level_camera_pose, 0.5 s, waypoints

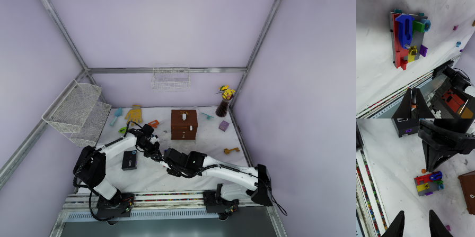R -40 716 251, -42 85 31, 27 -21 94, 34. L -113 794 333, 59 78 -20, 81 -57 12, 6. Camera 904, 0 78 63, 100 0 0
R490679313458585531527479594034 L472699333559578480581443512006

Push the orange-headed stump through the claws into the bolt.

R489676321477575562550455574034 L483687331583548470553451569000
